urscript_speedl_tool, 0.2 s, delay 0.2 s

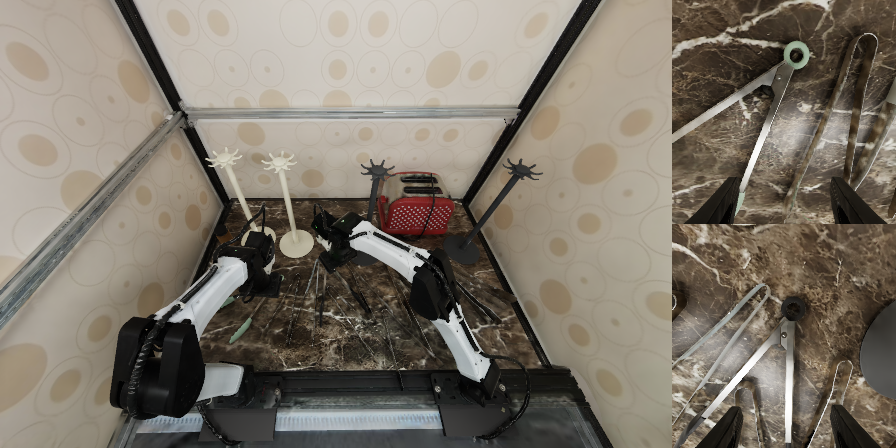R 5 707 406, -10 99 13, 80 0 60, 63. L -214 703 305, 0 99 11, 100 1 -7, 64. Camera 795, 1 77 64, 100 -1 0

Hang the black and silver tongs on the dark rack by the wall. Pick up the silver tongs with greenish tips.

speedl(in_tool([0.002, 0.001, 0.015, 0.00, 0.00, 0.00]), a=5) # right
rq_move(76) # right
speedl(in_tool([-0.002, -0.033, 0.016, -0.07, -0.02, 0.32]), a=5) # left
rq_move(76) # left
